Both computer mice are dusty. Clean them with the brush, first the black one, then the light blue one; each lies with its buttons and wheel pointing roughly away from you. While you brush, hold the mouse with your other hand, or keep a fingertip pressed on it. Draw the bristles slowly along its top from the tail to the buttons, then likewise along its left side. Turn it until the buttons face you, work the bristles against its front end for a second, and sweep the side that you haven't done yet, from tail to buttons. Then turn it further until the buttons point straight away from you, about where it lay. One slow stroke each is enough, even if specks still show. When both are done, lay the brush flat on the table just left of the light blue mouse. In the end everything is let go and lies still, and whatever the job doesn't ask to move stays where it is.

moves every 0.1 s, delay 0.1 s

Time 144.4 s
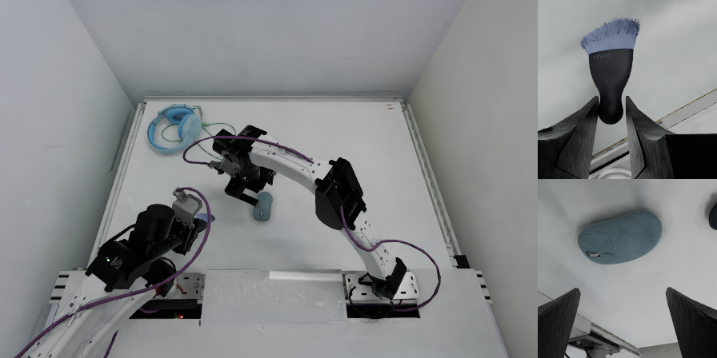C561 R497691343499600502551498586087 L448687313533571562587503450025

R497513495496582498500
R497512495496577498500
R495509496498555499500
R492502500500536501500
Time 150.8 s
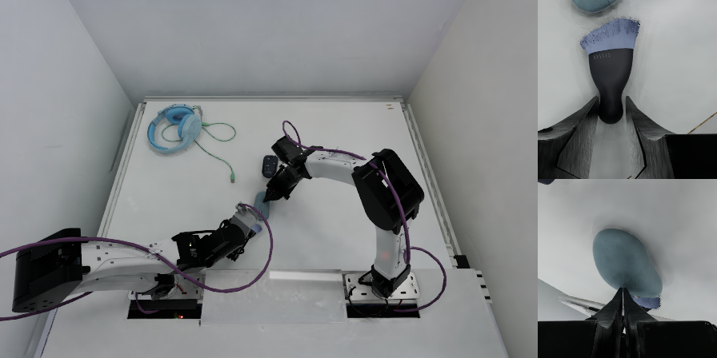C561 R499703346456590504574538444000 L481706313543570557577504436025

R508514501501501494500
R508514501501501494500
R508514501501501494500
R508514501501501494500
R508514501501501494500
R508514501501501494500
R516523494498501490500 L501499504499500501490
R524531488495501485500 L502498507498500502490
R524531488495501485500 L504498510497500503490
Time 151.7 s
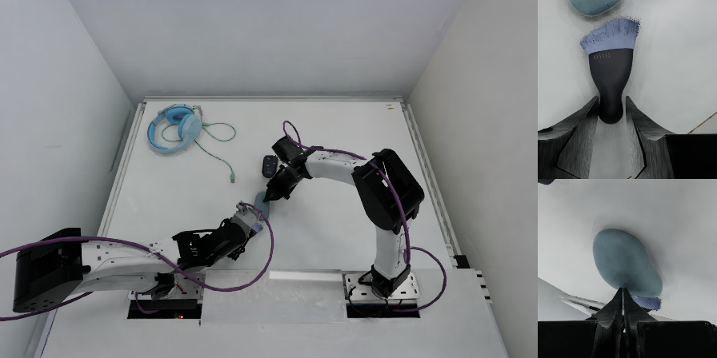C561 R499703346456590504573538444000 L482705314543570557577504437025

R523531488495501485500 L504498510496501503490
R523531489495501486500 L504499508496501503490
R523531489495501486500 L503499506495502503490
R523531489495501485500 L506498504496501503490
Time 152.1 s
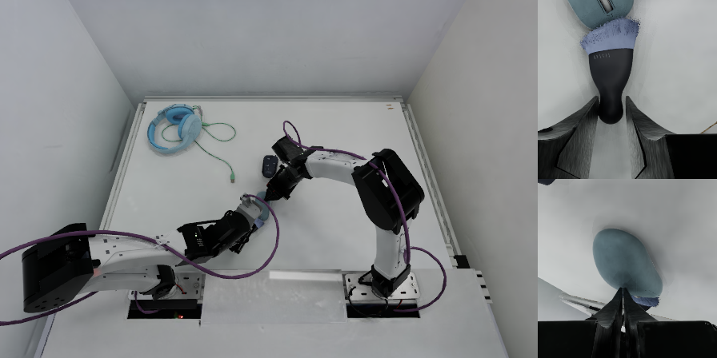C561 R499703346456590504573538444000 L483705317541574554577504437025

R523531488495501485500 L508496504497501503490
R523530488495501485500 L510495504498500502490
R523530488495501485500 L511494504498500501490
R523530488495501485500 L512493504498499501490
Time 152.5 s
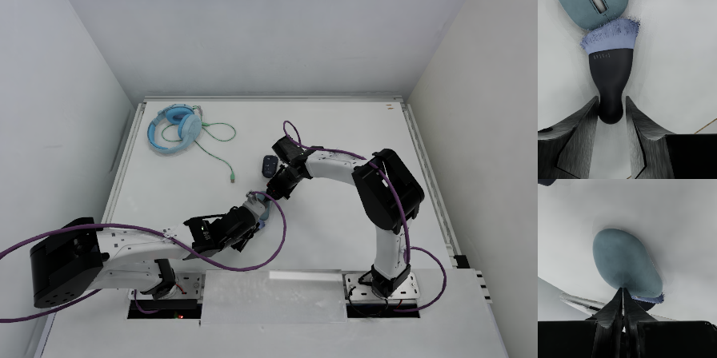C561 R499703346456590504573539444000 L484705317537579549576504435025

R523531488495501485500 L513493504498499500490
R524531489495501485500 L509493507500498501490
R523531488495501485500 L505493510502496502490
R523530488495501485500 L503492512503495502490
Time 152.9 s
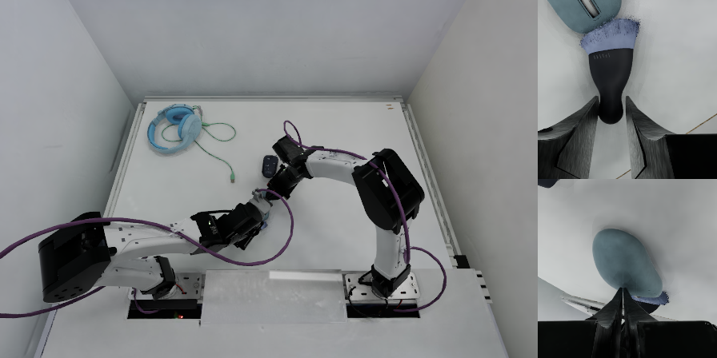C561 R499703346456590504573538443000 L486704318535582546575505434025

R523530488495501485500 L503492513503495502490
R523530488495501485500 L505493511501496501490
R523530488495501485500 L508493509500497500490
R523531488495501485500 L511493508499497500490
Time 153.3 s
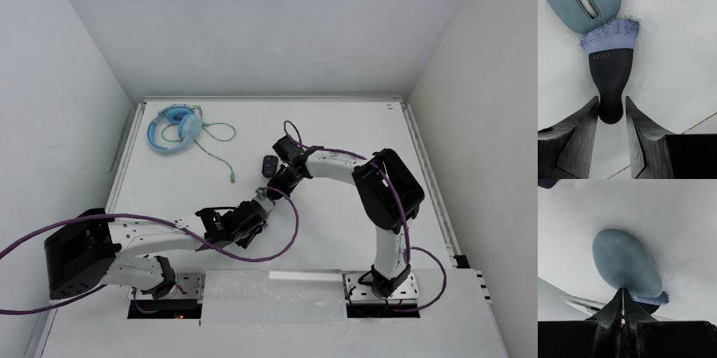C561 R499703347456590504573538443000 L486703318531585543575506434025

R523530488495500485500 L513493507498498499490
R523530487495500485500 L515493506498498498490
R523530487495500485500 L515494506498498498490
R523530487495500485500 L505492505499497497490
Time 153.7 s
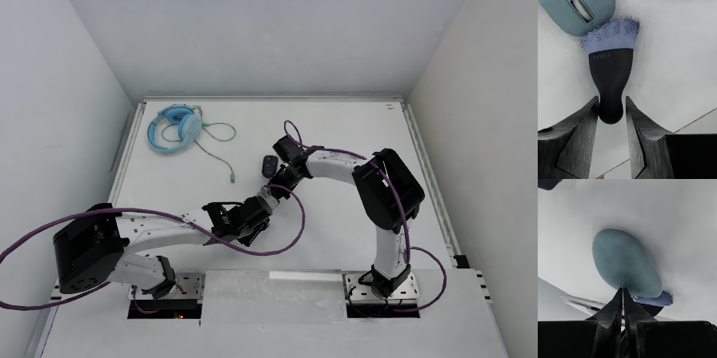C561 R499703347456590504573538443000 L488702318528587540575506434025

R523530487495500485500 L495490504501497497490
R522530487495500485500 L480485501502497496490
R522530487495500485500 L466481499502497497490
R523530487495500485500 L454483497502499499490
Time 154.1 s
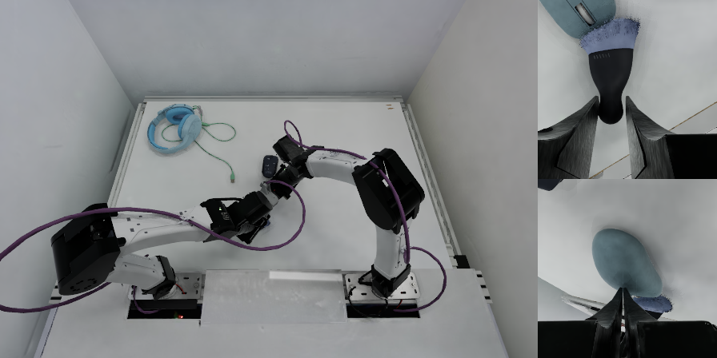C561 R499703347456590504573538443000 L489700319529588538575504434025

R523530487495500485500 L444493492500502503490
R523530487495500485500 L446502489498505506490
R522530487495500485500 L459509502501511507490
R523530487495500485500 L473513516504516506490
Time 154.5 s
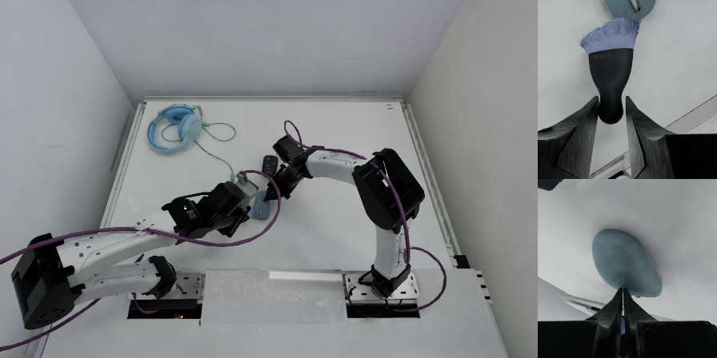C561 R499703347456590504573538443000 L476690322534583545578503437025

R523530487495500485500 L484517519504517505490
R523530487495500485500 L494517526507519503490
R522530487495500485500 L503514531510522500490
R523530487495500485500 L505512529509520499490
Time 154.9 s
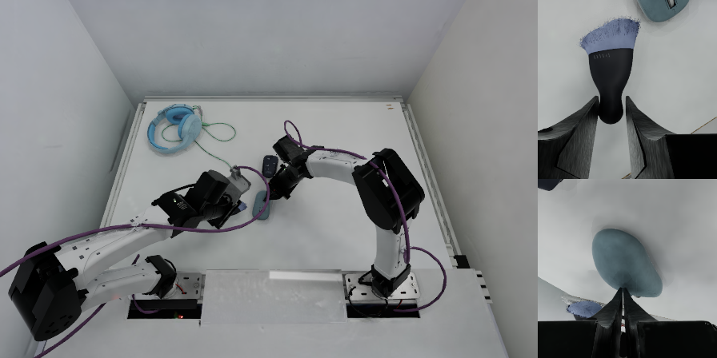C561 R499703347456590504573538443000 L470692330534582546570510430025

R523530487495500485500 L506511532511521498490
R523530487495500485500 L508509535512522498490
R523530487495500485500 L509507531511520497490
R523530487495500485500 L509506534512521497490
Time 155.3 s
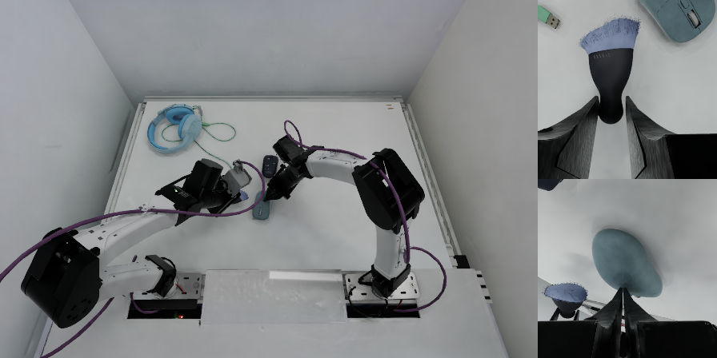C561 R499703347456590504573538443000 L469694341540579546559516421025

R523530487495500485500 L512501538514522495490
R522530487495500485500 L513497536514520495490
R522530487495500485500 L519495541513518495490
R523530487495500485500 L526491543514517494490
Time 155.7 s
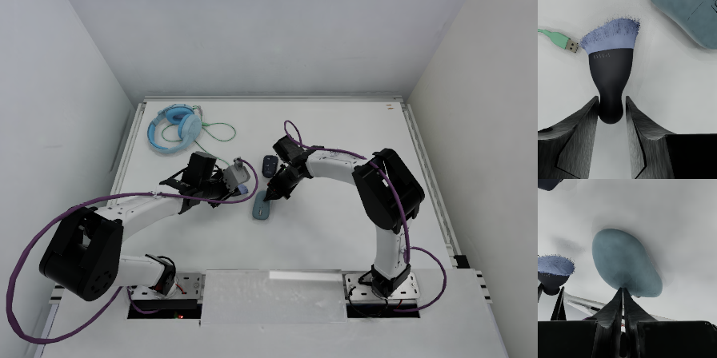C561 R499703347456590504573538443000 L468699350547576544547521414025

R523530487495500485500 L526491541512514494490
R523530487495500485500 L526494535509510495490
R523530487495500485500 L525495528506507495490
R523530487495500485500 L525495524505505496490
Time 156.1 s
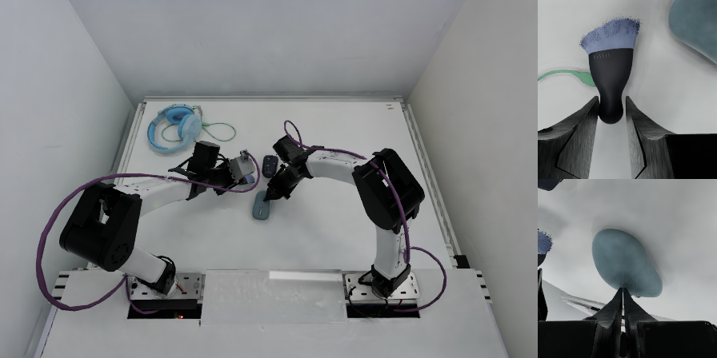C561 R499703347456590504573538443000 L473699361553572545539527412025

R523530487495500485500 L520495516504504496490
R523530487495500485500 L517501506499505496490
R523530487495500485500 L515504500495506495490
R523530487495500485500 L515507497493507495490
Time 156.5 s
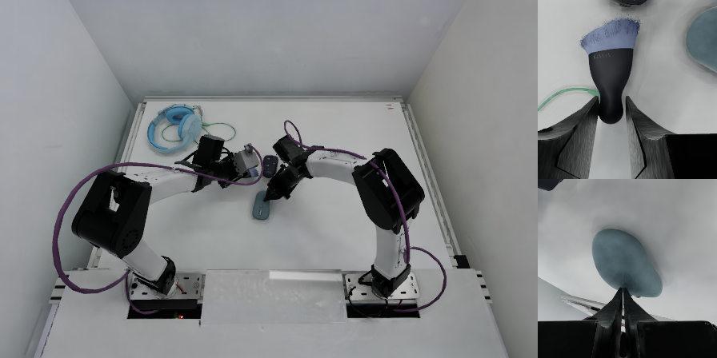C561 R499703347456590504573538443000 L476699367554571545538527412025

R522530487495500485500 L511509493492507495490
R522530487495500485500 L508509488491507496490
R523530487495500485500 L505509488490506496490
R523530487495500485500 L504509488490506496490
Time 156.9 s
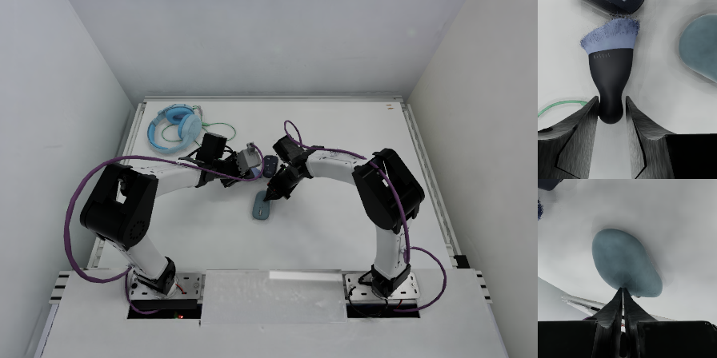C561 R499703347456590504573538443000 L478701367558572539535521409025

R523530487495500485500 L505508489491505496490
R522530487495500485500 L505506489493505497490
R523530487495500485500 L505503490495504497490
R523530487495500485500 L505501492496503497490
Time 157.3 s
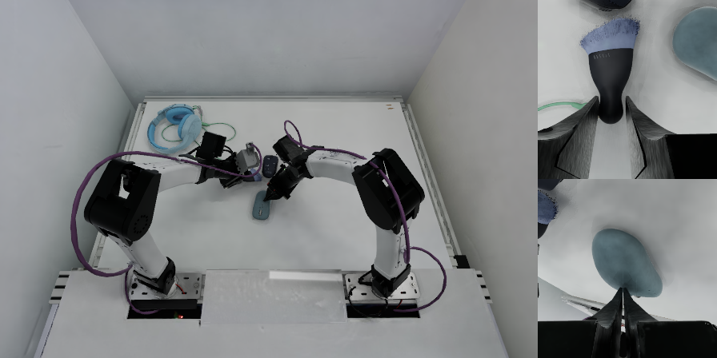C561 R499703347456590504573538443000 L478703366559574533533515407025

R522530487495500485500 L505501493497503497490
R522530487495500485500 L505501493497502498490
R523530487495500485500 L504501494498502498490
R523530487495500485500 L503501496
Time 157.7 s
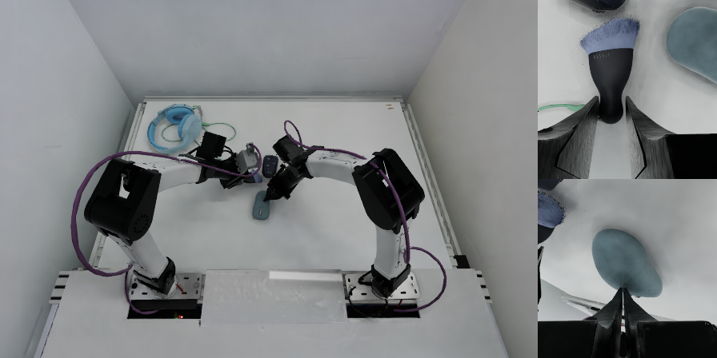C561 R499703347456590504573538443000 L479704365561573531531513406025

R523530487495500485500 L502500497
R523530487495500485500 L501501498
R523530487495500485500
R523530487495500485500
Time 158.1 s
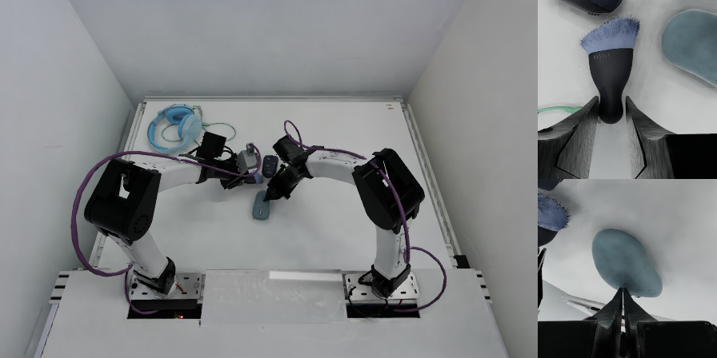C561 R499703347456590504573538443000 L480703364562573529531512406025

R523530487495500485500
R523530487495500485500 L500501497499502501490
R522530487495500485500 L499501494498504501490
R523530487495500485500 L499501495499504501490
R523530487495500485500 L500500497499504500490
R523530487495500485500
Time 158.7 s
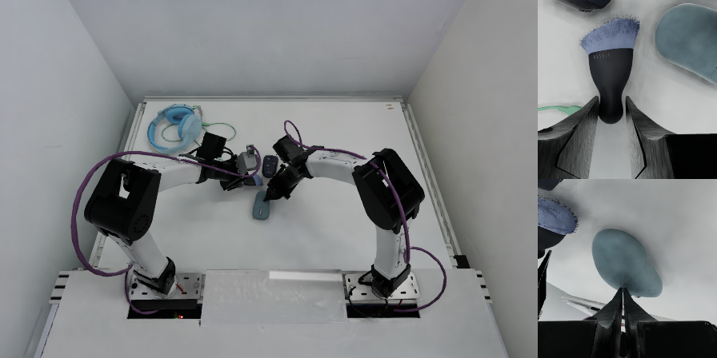C561 R499703347456590504573538443000 L479704363562574527528511405025

R522530487495500485500 L500498501
R522530487495500485500 L500497502
R523531487495500485500 L499497503
R523530487495500485500 L499497503
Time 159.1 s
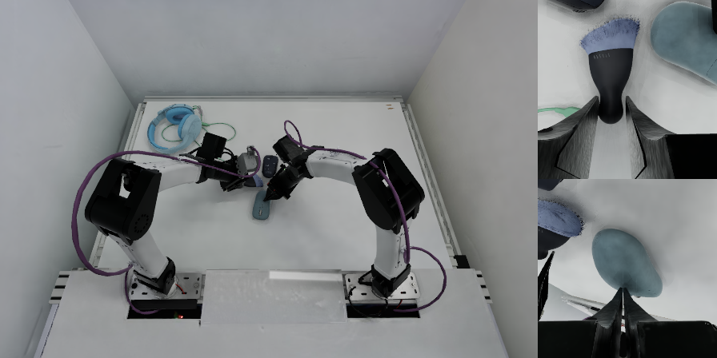C561 R499703347456590504573538443000 L480704362563574525526510404025

R522530487495500485500 L499498503
R522530487495500485500
R523530487495500485500
R522530487495500485500
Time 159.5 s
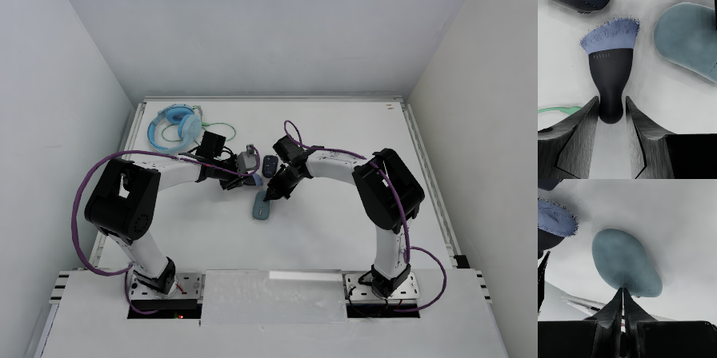C561 R499703347456590504573538443000 L479704363563573525526511404025

R523530487495500485500 L500500497500502500490
R523530487495500485500 L499500495499504500490
R522530487495500485500 L499500492498506501490
R523530487495500485500 L499500491498507501490
R523530487495500485500 L499500490498508501490
R522530487495500485500 L499501489497508501490
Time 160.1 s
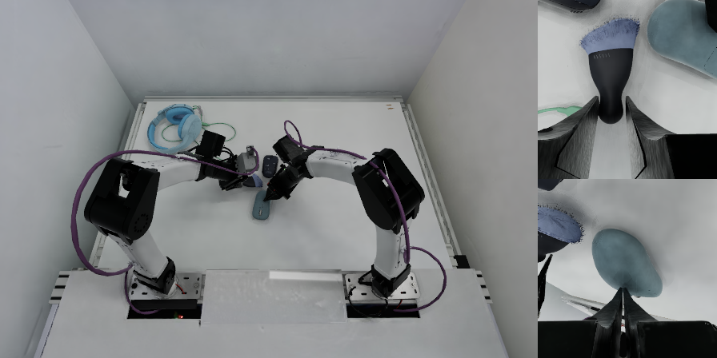C561 R499703347456590504573538443000 L479703362564574521521510403025

R522530487495500485500 L497501488497508501490
R522530487495500485500 L495501488497508501490
R523530487495500485500 L494502487497509501490
R523530487495500485500 L495502486496509501490
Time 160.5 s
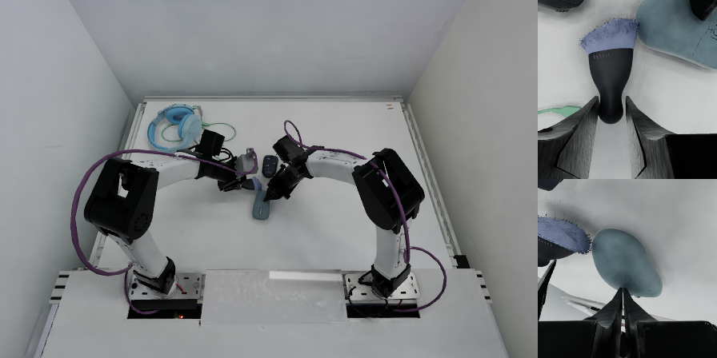C561 R499703347456590504573538443000 L478703359565575516514508401025

R523530487495500485500 L497501486497509501490
R523530487495500485500 L498501485496509501490
R522530487495500485500 L498502483496509501490
R522530487495500485500 L497503480494509501490
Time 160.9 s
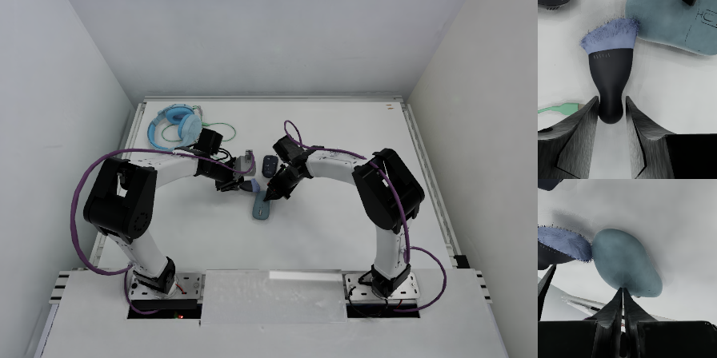C561 R499703347456590504573538443000 L477702358565575512508509401025

R523530487495500485500 L498504478493510501490
R523530487495500485500 L498504476493510501490
R523530487495500485500 L499505475492510501490
R522530487495500485500 L500505473491510501490
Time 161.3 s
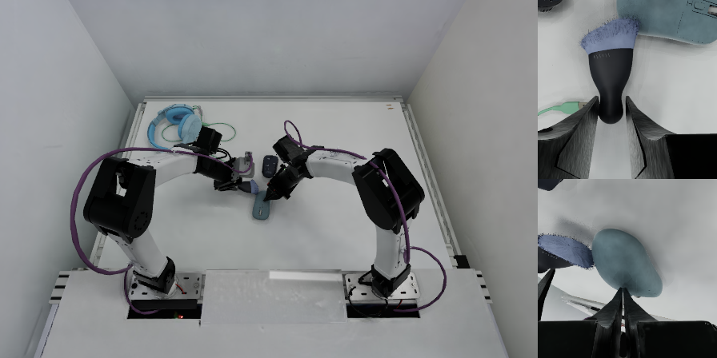C561 R499703347456590504573538443000 L476702357565576507500510400025

R523530487495500485500 L500506471490510502490
R523530487495500485500 L500505473491510502490
R522530487495500485500 L501505472491510501490
R522530487495500485500 L501505472491510500490
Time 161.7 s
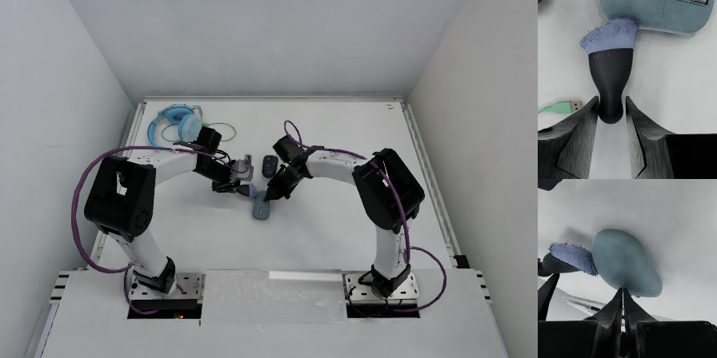C561 R499703347456590504573538443000 L475702355563577501493507401025

R522530487495500485500 L502505472491510498490
R522530487495500485500 L502506471491511498490
R522530487495500485500 L502506469490511497490
R522530487495500485500 L503506468489511497490
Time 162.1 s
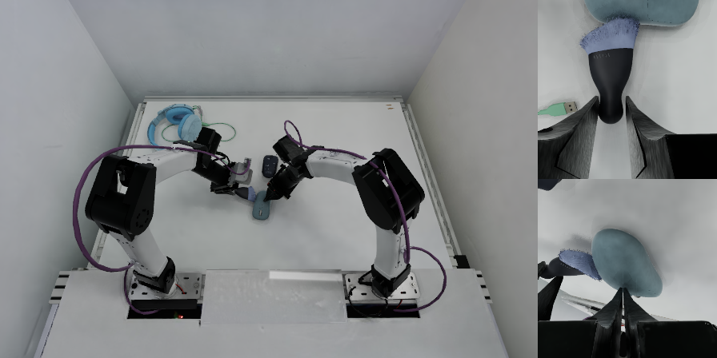C561 R499703347456590504573538443000 L474702353563578496485506401025

R522530487495500485500 L504505468489511497490
R522530487496500485500 L506503469489511497490
R522530488496500485500 L507502469490511496490
R522530488496500486500 L507502468489510496490
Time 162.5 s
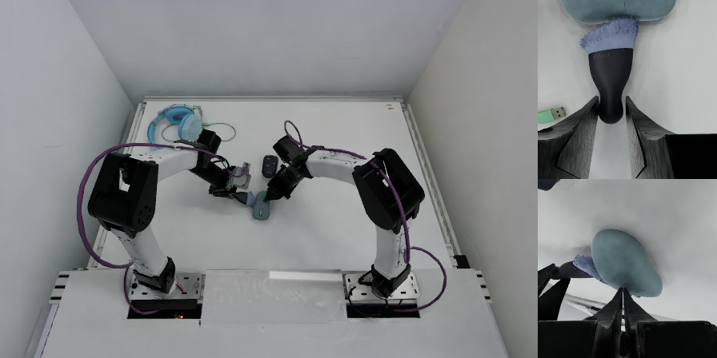C561 R499703347456590504573538443000 L474703350562577489478504402025

R522530488496500486500 L507502467489510496490
R522530488496500486500 L506502466488511496490
R521530488496500486500 L506501468489511496490
R521530488496500485500 L506500469489511496490
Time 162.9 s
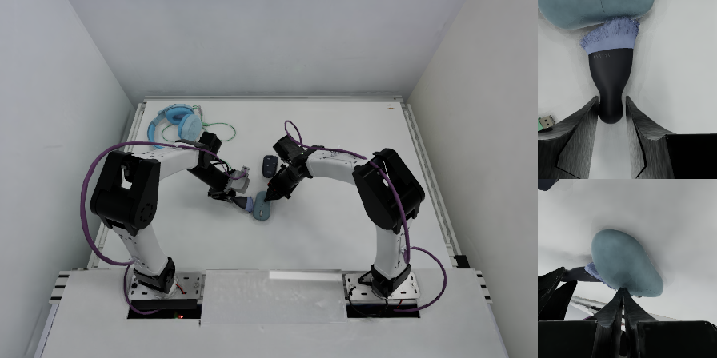C561 R499703346456590503572538442000 L474704346562576482471501404025

R521530488496500486500 L505499470490511497490
R521530488496500486500 L503499471491510497490
R521530488496500486500 L500499472491510497490
R521530488496500486500 L496499472491510498490
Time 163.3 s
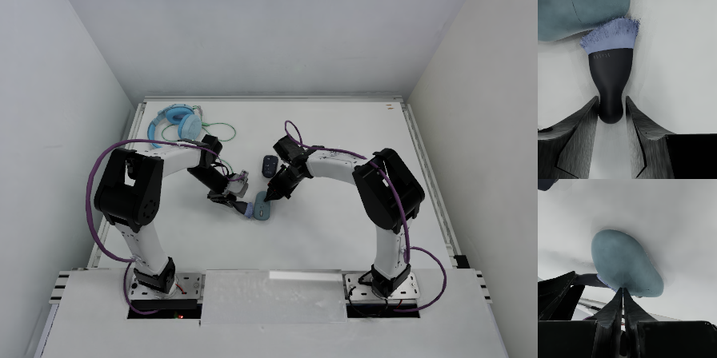C561 R500703346456590503572538442000 L474704342562574473462498408025

R521530488496500486500 L494491476492508499490
R521530488496500485500 L492481481493505500490
R509513494499499493500 L489465485494503500490
R496496501501499500500 L485453488494502500490
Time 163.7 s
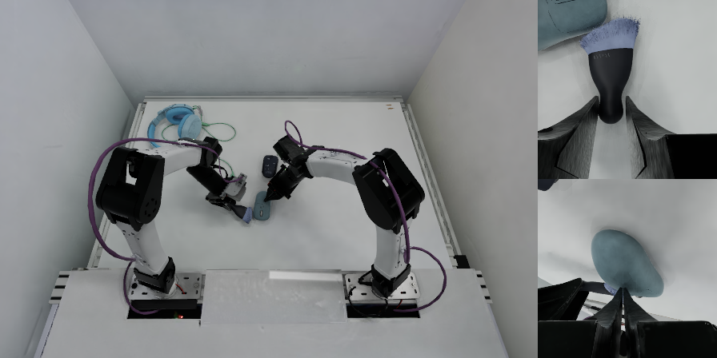C561 R500703346456590503572538442000 L473704339561572466455496411025

R497492500 L487459487495501500490
R497489500 L491471484495501501490
R498487501 L494486479493501501490
R498484501 L496494480492501502490
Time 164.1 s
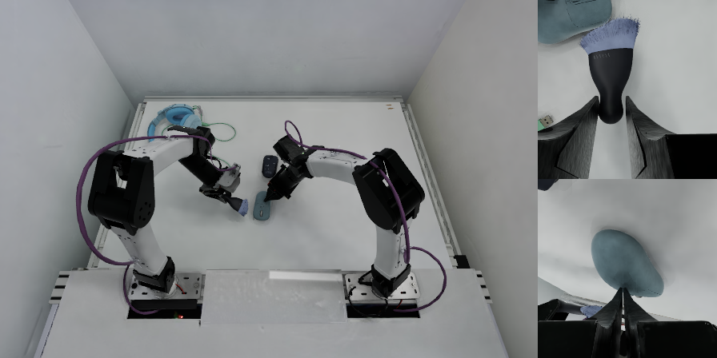C561 R500703346456590503572538442000 L471693340561572467455497411025

R497481502 L497495483494501501490
R497478503 L497495485495501501490
R497477503503499500500 L498496487496501501490
R497479502503499500500 L498497490497501501490
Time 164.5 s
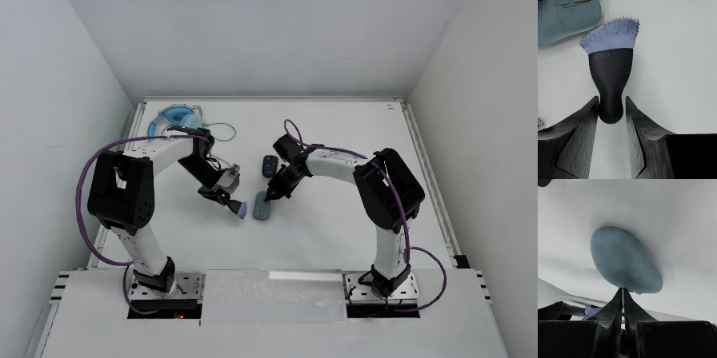C561 R500702346457590502573536442000 L470692338561571464454494411025

R497480502504499500500 L499498493
R496480503504499501500 L499500495
R496480504504499501500 L500502497
R495480504505499501500 L500502498
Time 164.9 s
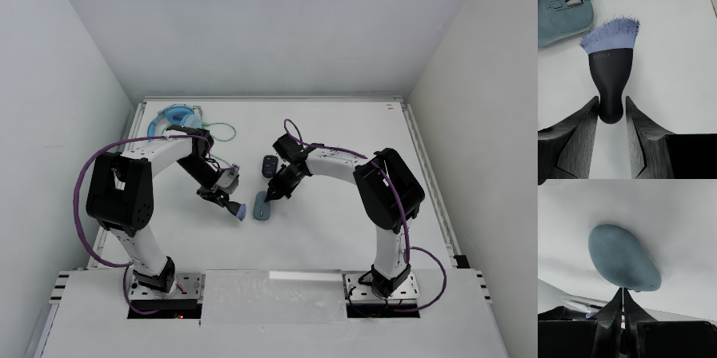C561 R500702346458591501573535441000 L470691336560570462454492411025

R495480504505499501500 L500502499
R496482504505499501500 L500502499
R497487502503499501500 L500502499
R499495501 L500502499
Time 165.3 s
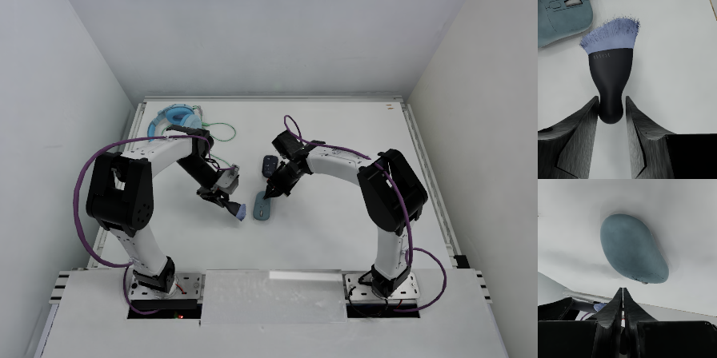C561 R499697346456590503573538443000 L470691336560570462454491411025

R501502500
R502505499
R501505499
R501504499
